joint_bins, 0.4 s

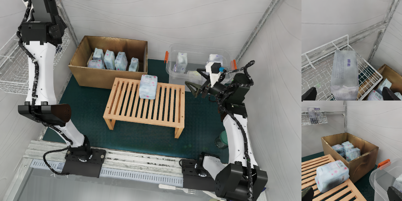R joints -7 61 50 3 -63 -6, 307 -182 354, 56 83 -6, 83 -56 0, 91. L joints 8 96 129 -60 -38 -21, 388 453 483, 62 70 -36, 76 -64 6, 84. Camera -167 -34 879, 53 3 -85, 11 -99 3

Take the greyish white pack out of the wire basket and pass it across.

133 124 122 147 122 142 255 136 142 155 112 135 126 230
